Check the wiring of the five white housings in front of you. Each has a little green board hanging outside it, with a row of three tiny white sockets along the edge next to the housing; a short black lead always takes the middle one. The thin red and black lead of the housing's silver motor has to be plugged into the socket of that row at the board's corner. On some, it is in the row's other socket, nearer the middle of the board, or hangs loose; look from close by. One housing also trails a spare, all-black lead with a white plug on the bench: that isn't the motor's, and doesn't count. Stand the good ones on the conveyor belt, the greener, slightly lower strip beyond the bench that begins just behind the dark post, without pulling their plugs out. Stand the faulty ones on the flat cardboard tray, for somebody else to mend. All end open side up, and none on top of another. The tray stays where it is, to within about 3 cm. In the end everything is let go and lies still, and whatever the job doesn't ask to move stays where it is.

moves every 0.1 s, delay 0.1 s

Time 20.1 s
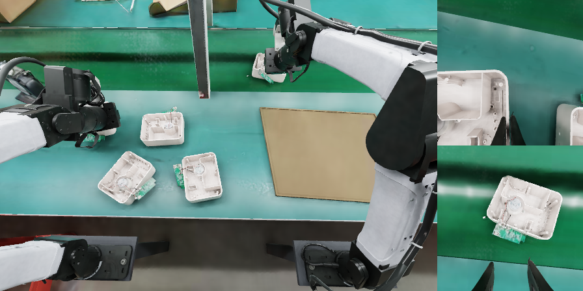C564 R544614377495581558600500509034 L422617335487579560598500522003

R478484474502492501500 L497497536499505501498
R478488473501491501500 L498495539500505501498
R477489471502491501500 L497494544501506500498
R473488465502489501500 L496494553502506500498
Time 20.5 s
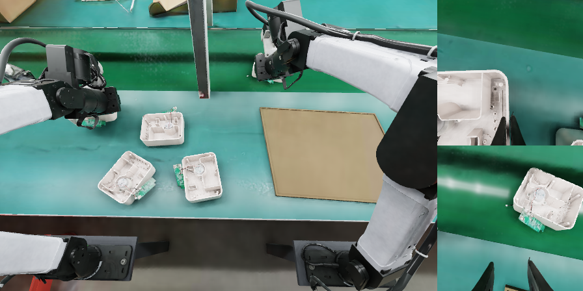C564 R535613369489581557598500519034 L420617346489580558598500518003

R478484473502491501500 L497495540502505501498
R478485473502491501500 L498497540501505501498
R478487471502491501500 L497497544501506501498
R473490465501490501500 L495498553501506500498
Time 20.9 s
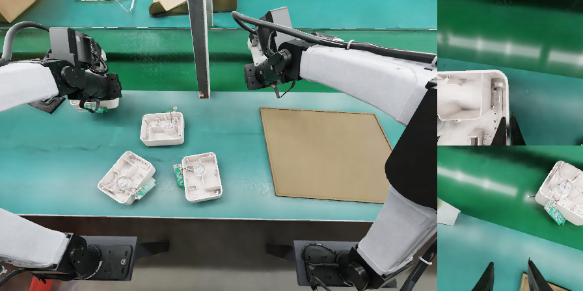C564 R526613360483582555596500529034 L419617357492581558599500514003

R479488472502492501500 L496499540501505500498
R479488473502492501500 L497502539502505500498
R479488471502492501500 L497504542501506500498
R474489466502490501500 L496507550501506500498
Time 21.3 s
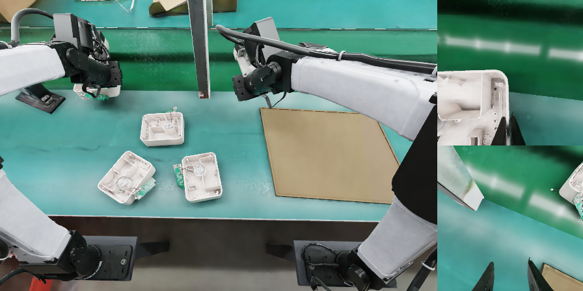C564 R517613352478583552592500538034 L418617369494581558599500510003

R480489473502492501500 L497507539501505501498
R481489474502492501500 L497507538502505501498
R480490472502492501500 L497507542502506500498
R475491466501490501500 L495508550502506500498
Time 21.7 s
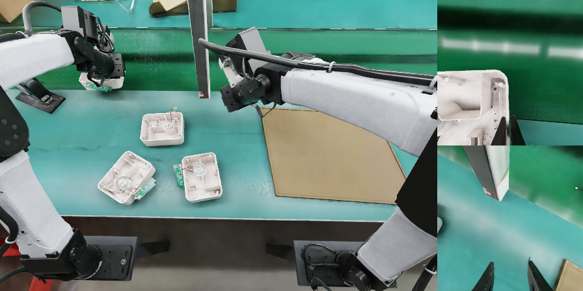C564 R509613343473583549588500547034 L417620380496582557600500506003

R481489473502492501500 L496508538501505500498
R484489476502493502500 L496509534502505500498
R485490476501493501500 L497507535502505500498
R481491472501492501500 L497509534502504500498
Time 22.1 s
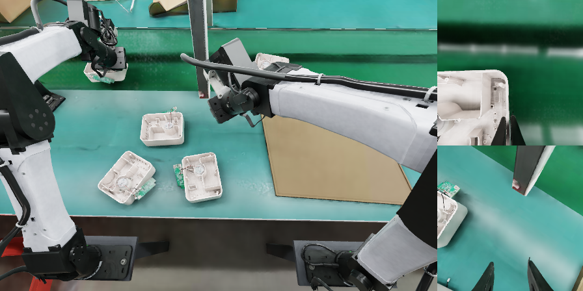C564 R500614336469583546583500556034 L416623391499583556600500502003

R479491470501491501500 L498515528502504500498
R480492469501491501500 L499521518502503500498
R481492470501491501500 L499523512
R479492468501491501500 L499517509
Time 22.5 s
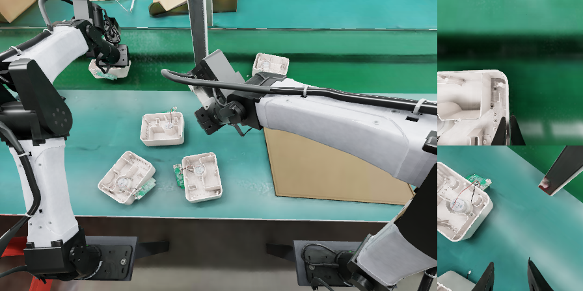C564 R491614327465584542577500564034 L415627398500582557600500500003

R477492466500490501500 L499514505
R475492464500489501500 L499515502
R483492473500492501500 L499514502
R482492474500492500500 L499514502
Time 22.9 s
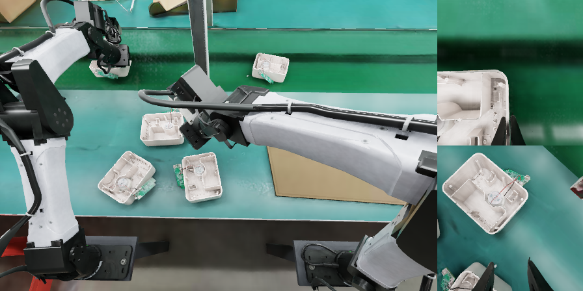C564 R482614317461584538569500572034 L415628399501581559600500499003

R479493474500492500500 L499513501
R472492470501490501500 L500508501
R478494478501492501500 L500502501
R481500479500493500500 L500498501
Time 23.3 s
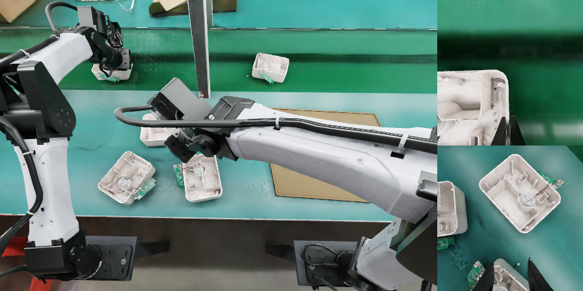C564 R474613308457584533561500579034 L415631399501582558600500499003

R483502482499494499500 L500498501
R482501480500494499500 L500498501
R483499482500494500500 L500498501
R487499486500495500500
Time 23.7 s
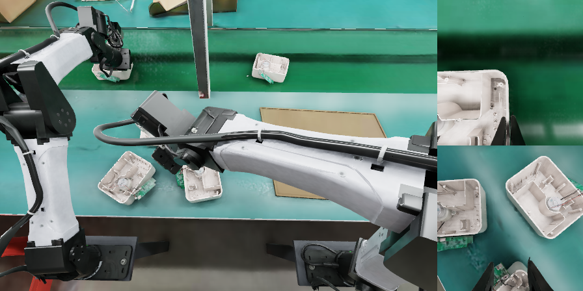C564 R468614302455584530555500583034 L415631399501582558600500498003

R491498490500496500500 L500498501
R493499491
R493499491 L500498501
R493499492500498500500 L500498501
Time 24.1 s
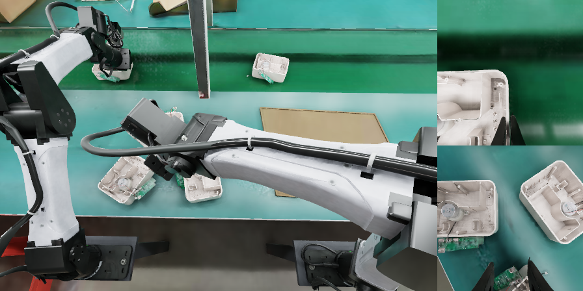C564 R464614298454584528552500586034 L415631399501582558600500498003

R494499493 L500498501
R495499493499499499500 L500498501
R496499494
R497499496
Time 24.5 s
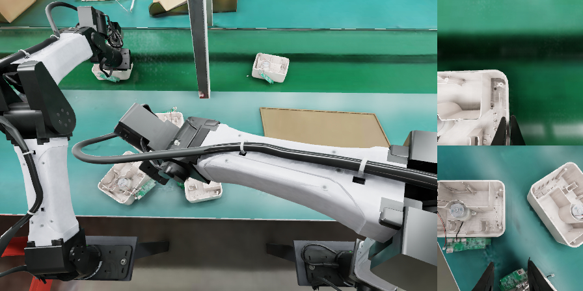C564 R462614296454585527550500587034 L415631399501582558600500498003

R499499498 L500498501
hold
hold
hold
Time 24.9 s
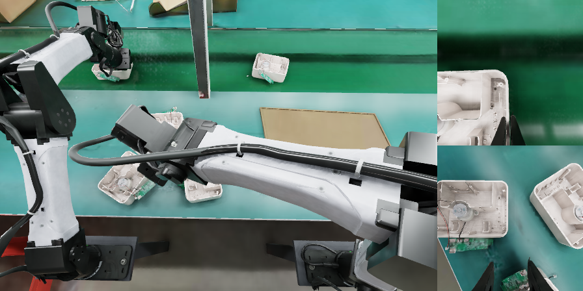C564 R461614295454585526549500587034 L415631400501582558600500498003

hold
hold
R499498500
hold
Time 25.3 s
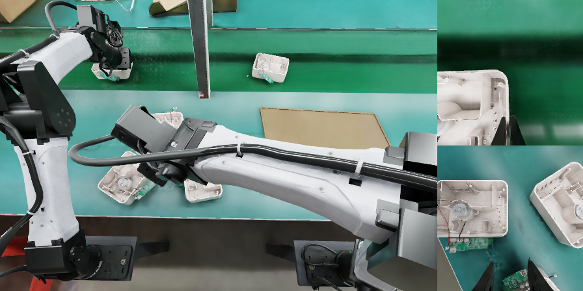C564 R461614295454585526549500587034 L415631400501581558600500498003

hold
hold
hold
R500500500500499500507 L500501500500500500519
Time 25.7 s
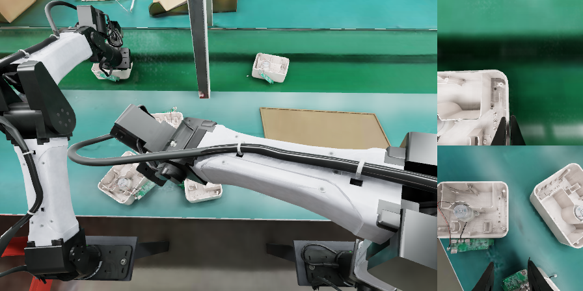C564 R461613295454585526550500587034 L415631400501581558600500498003

R500500500500499500507 L500501500500500500519
L500501500499500500513
L500503499
L500504499
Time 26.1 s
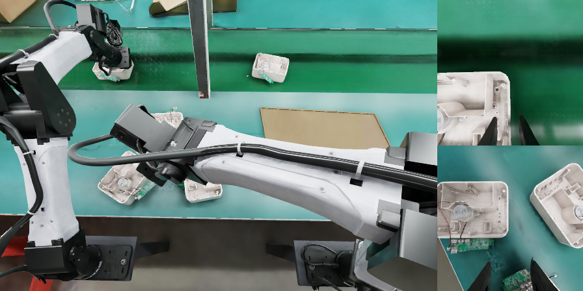C564 R461613295454585526550500587040 L415630400501581559600500498021

L501507497
L500492498501500500500
L500476499503500501500
R491503506 L501464496505500501500
R481507511 L502452494506500501500
R473510515 L506444487507499501511
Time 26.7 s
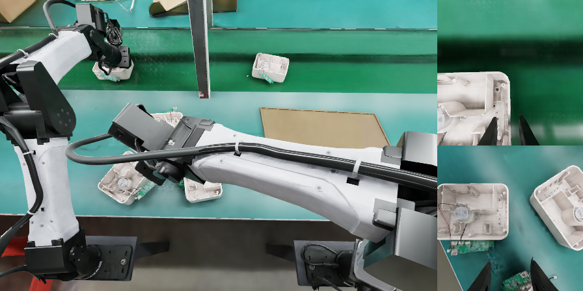C564 R459613296454585526550500587040 L415629400501581558600500498021

R473514516 L509438483507499501511
R476515515 L511441478507499500506
R479515514 L513447475506498500500
R489520509 L516457473504498500500
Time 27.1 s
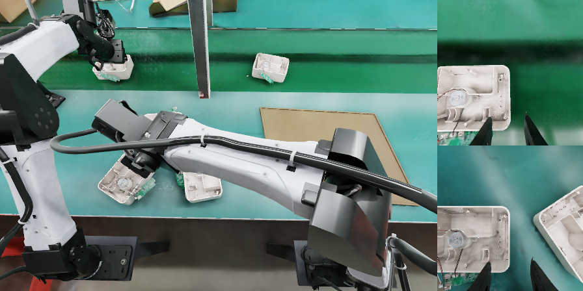C564 R450618301454585526549500587040 L415618394500580560600500499032

R495523506 L518464474504498500500
R499520504 L516468480504499500500
R503522502 L511473487504498500500
R506525501 L507477493504498500500
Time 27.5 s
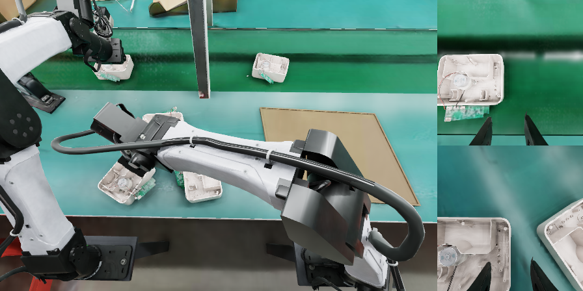C564 R446621303452584527549500587040 L418613387500580561600500499032

R507528500499501497500 L505480495504498500500
R508527500499501497500 L506479496504499500500
R508525500499501497500 L506478496504499500500
R507521500499501497500 L506478496504499500500
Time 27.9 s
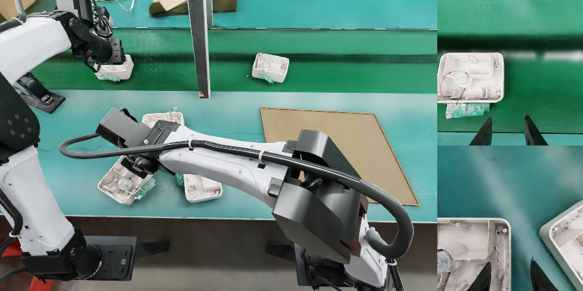C564 R446625303452583527549500587040 L418612386499580561600501500032

R504517499499501497483 L506480497504500500500
R501515499499501498483 L504486499
R498513498499500498492 L501495499
R498510498 L500503499
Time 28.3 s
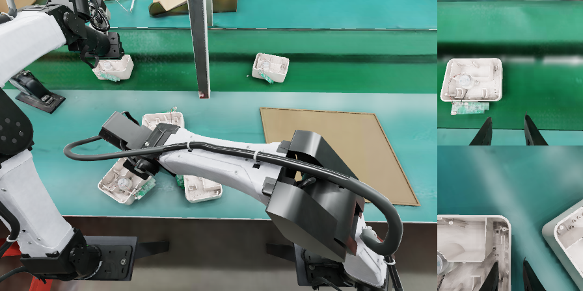C564 R446628303453584527549500587024 L420606386499577564600501500032

R498505499 L500504499
R499502499 L500503500
R499501499
R499502499
R499502499
R499502499
R499502499
hold
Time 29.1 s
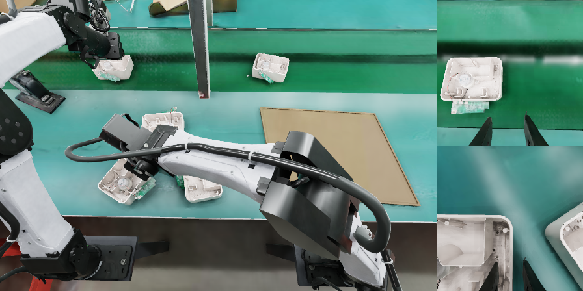C564 R446630302454585526549500587024 L420607386499577564600501500032

hold
hold
hold
R501500500500501500476
R501500500500501500476
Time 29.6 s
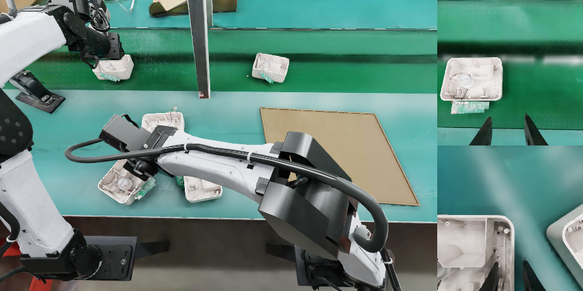C564 R446630302454585526549500587015 L420607386499577564600501500032

R501501500500501500494
hold
hold
hold
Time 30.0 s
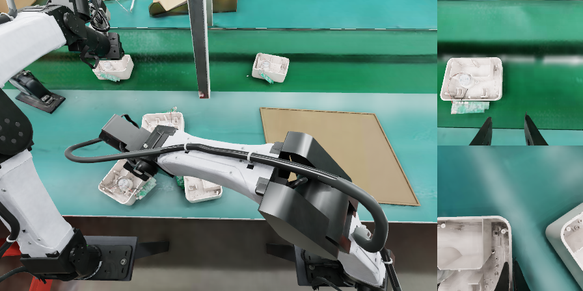C564 R446630302454585526549499587004 L420607386499577564600501500032

R500486499
R499470500500500502497
R498470501501500503497
R495457502502500505497
R497446502501500504497
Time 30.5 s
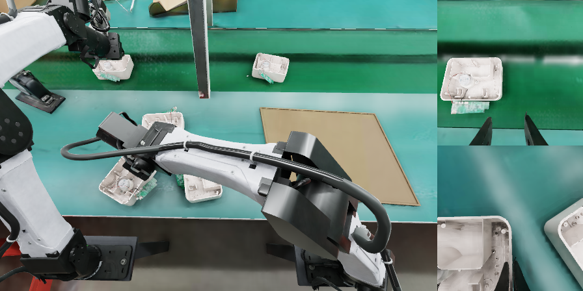C564 R447628302457587525549499587004 L420607386499577564600501500032

R495442503502500506497
R499437505503500508497
R511438504502500506497
R510443504503500506497
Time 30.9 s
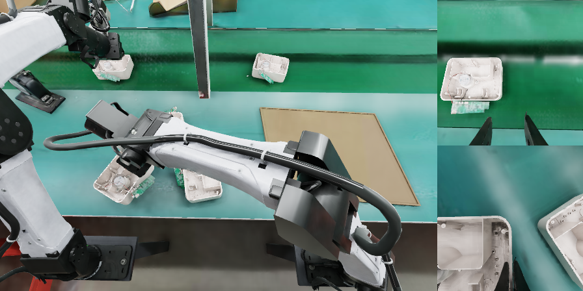C564 R449621301460589523549499587004 L420607386499577564600501500032

R513442508504499509497
R521446509504499510497
R536457509503498508497
R545468510502499506497
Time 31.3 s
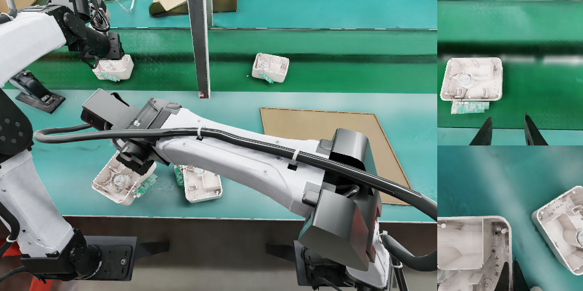C564 R453612300458587524548499588004 L420607386499577564600501500032

R549477510501498505497
R536480506501498504497
R535480504501497505497
R538480504502496505497
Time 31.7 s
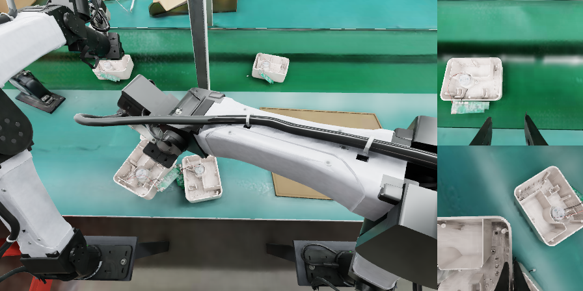C564 R466610303457587524548499588004 L420607386499577564600501500032

R546480504502496505497
R535479506502497506497
R534479504502497506497
R537483502502496505497
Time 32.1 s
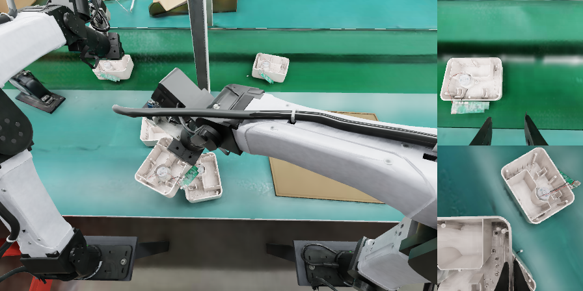C564 R478609304457587523546499589004 L420607386499577564600501500032

R545485502501496504497
R535483503502497505497
R534483502502497506497
R537486500502496505497
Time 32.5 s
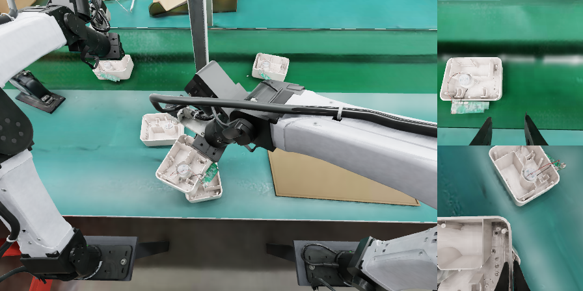C564 R490608305456587522545500589004 L420607386499577563600501500032

R544488501501496505497
R534487502502496505497
R534488499502496505497
R538490497501495504497
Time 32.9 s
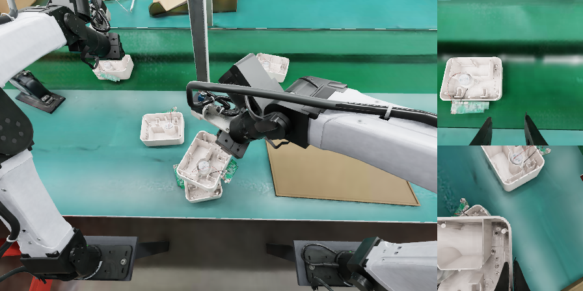C564 R502607307455586522544500590004 L420607386499577563600501500032

R545491498501495504497
R534490498501496504497
R533491496502495504497
R536493495501494504497
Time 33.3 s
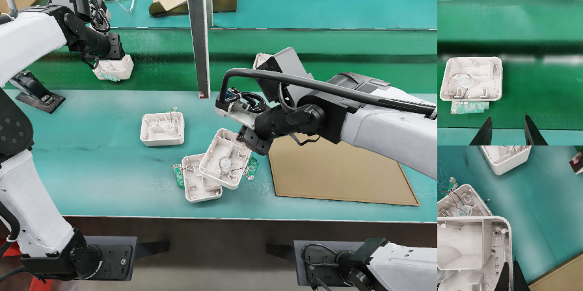C564 R514606308454586522543500590004 L420607386499577563600501500032

R545493496501495504497
R532492496502495504497
R530493495502494504497
R534495494501494504497
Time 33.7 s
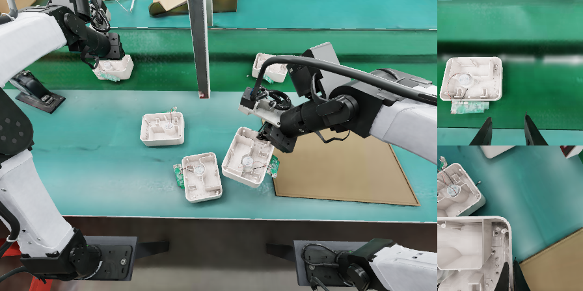C564 R526606309454587521542500591004 L420607386499577563600501500032

R542497495501495504497
R531495495503495505497
R528498494503493505497
R531501493502493505497
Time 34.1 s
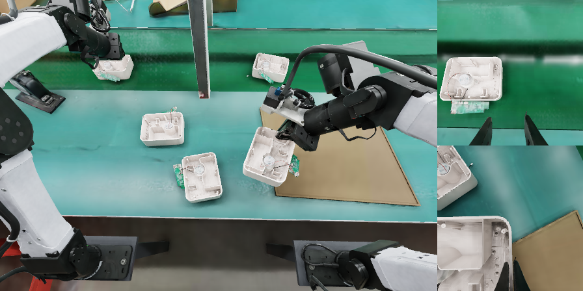C564 R538606310454587519540501591004 L420607386499577563600501500032

R539504494502494505497
R528503495503494504497
R526504494503494504497 L505501486500499500500
R529507494501494505497 L511503473
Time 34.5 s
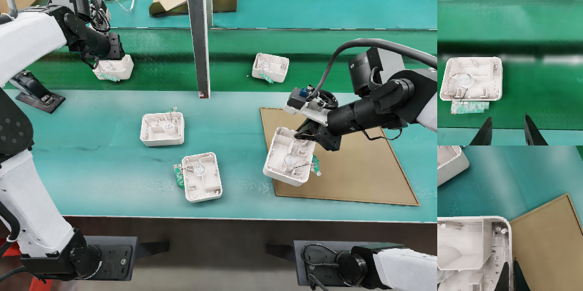C564 R550607311453586519538500592004 L420607386499577564600501500032

R537510494500495505497 L516503457498498499500
R527509495501495504497 L513485466502497499500
R526506497503494504497 L512474469505496499500
R529505498503494505497 L510476466505495500500
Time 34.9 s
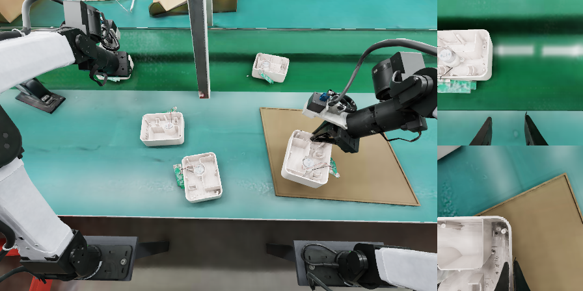C564 R562611311453587517537501593004 L425614375500580560600500499032

R536507499502495504497 L513485457503495500500
R527502502504495504497 L510487466503496500500
R527499504506495504497 L509488467503496499500
R531499504506495504497 L509489464503495499500
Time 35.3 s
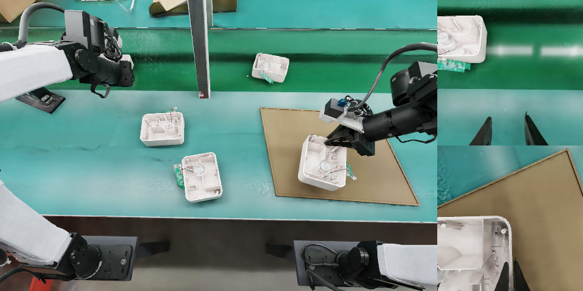C564 R573615310452586514534504594004 L429613364499579561600501500032

R538502505505496504497 L512491457502495499500
R528501504505496503497 L510488467503495499500
R528501504505496503497 L508488468504495500500
R532501503505496503497 L508490464503494500500
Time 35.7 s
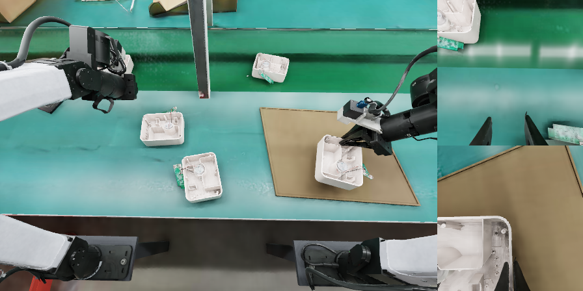C564 R584617311450586513532504595004 L434614353499580560600501501032

R540504504505497502497 L511493457502494500500
R530503502505497502497 L508491468503495499500
R526502501504497502497 L505492471503494499500
R524501500503497501497 L503494473503494499500
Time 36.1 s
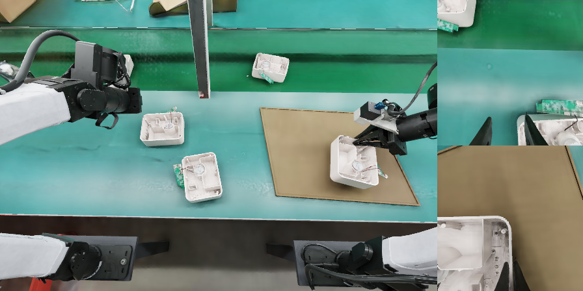C564 R595620312449585513530503595004 L439614342498580560600501503032

R522501500503498501497 L502494477503495499500
R517504499503498501497 L502493480503495499500
R513505498 L501493482503495500500
R512505498 L501493482503496500500
